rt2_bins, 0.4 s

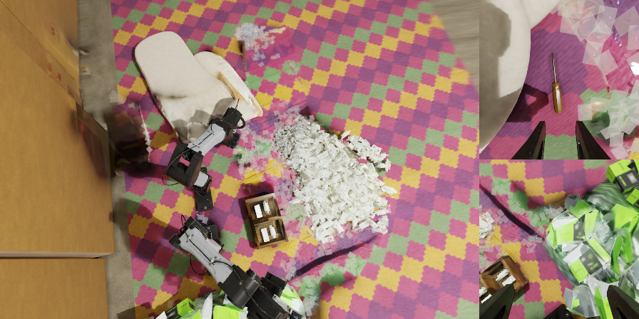R 184 -335 313, 38 -29 -88, -62 -78 -1, 92. L 161 319 59, 12 16 -98, 82 -57 1, 32. Camera 107 -188 1292, 6 32 -95, 98 -20 0

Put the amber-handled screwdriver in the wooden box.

0 128 128 128 128 128 128 0 130 131 116 129 126 133 149
